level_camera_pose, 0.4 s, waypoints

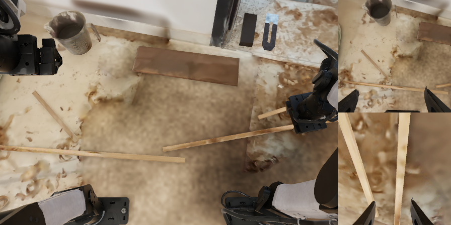R 331 669 251, 4 100 8, 18 8 -98, 47. L -288 391 284, -2 87 48, 100 1 1, 92. Camera 704, -4 92 39, 100 5 0
R583667313504600508518508402047 L428598321498587548600501501092

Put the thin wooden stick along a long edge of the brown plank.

R583674311500600501517501401046
